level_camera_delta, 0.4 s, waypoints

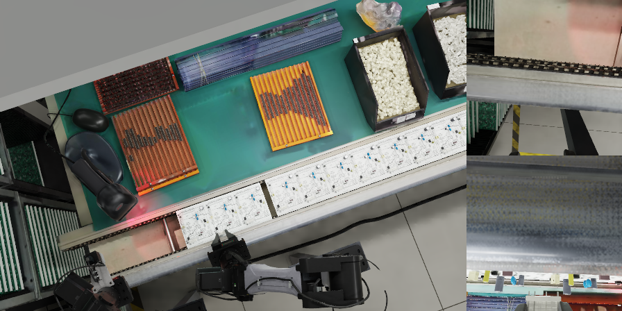R -32 1304 20, -22 76 61, -93 3 -37, 23. L -305 1233 -113, -7 99 15, 91 0 42, 30. Camera 1337, 0 98 19, 100 0 0

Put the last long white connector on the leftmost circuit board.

R498505506505505505495 L500499501500500500500
